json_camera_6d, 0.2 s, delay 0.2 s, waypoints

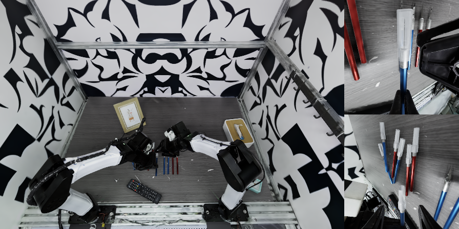R -62 199 866, -75 43 50, 66 48 58, 46. L -84 260 830, 53 53 67, 85 -34 -40, 7. Camera 885, 1 -63 -78
{"right": {"position": [-0.062, 0.199, 0.866], "rotation": [-0.007, -0.767, 0.641, 0.662, 0.477, 0.578], "gripper": 0.046}, "left": {"position": [-0.084, 0.260, 0.830], "rotation": [-0.015, -0.777, 0.629, 0.850, -0.341, -0.402], "gripper": 0.007}}

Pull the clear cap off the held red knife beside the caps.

{"right": {"position": [-0.080, 0.207, 0.877], "rotation": [-0.006, -0.773, 0.635, 0.641, 0.484, 0.596], "gripper": 0.046}, "left": {"position": [-0.079, 0.258, 0.827], "rotation": [-0.012, -0.776, 0.631, 0.832, -0.358, -0.424], "gripper": 0.000}}
